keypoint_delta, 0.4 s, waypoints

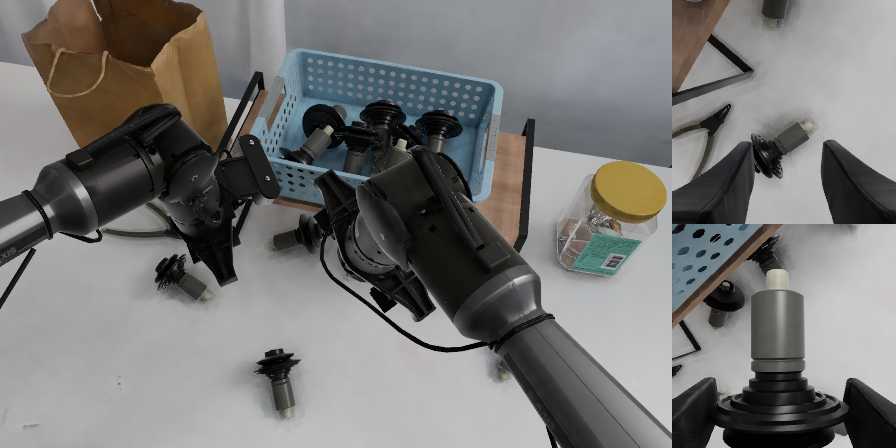R 28 507 306, -12 92 37, 59 36 -72, 65. L -148 560 369, -4 96 26, 41 25 -88, 37. Camera 729, 0 82 57, 100 0 0

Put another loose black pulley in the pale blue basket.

R492446558484479499462454603 L500568500407488480480497499
